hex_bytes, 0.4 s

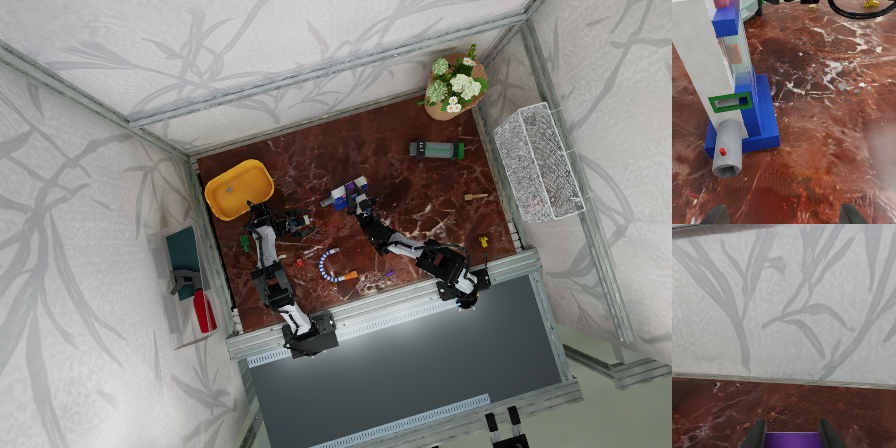R 46 1203 189, -44 -9 89, 89 6 44, 28. L -91 1301 82, 90 33 27, 28 4 -96, 58. Camera 1378, 0 100 5, 100 0 0

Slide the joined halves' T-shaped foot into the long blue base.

8267D25EC7457F87F4D318007F38017F8814802613
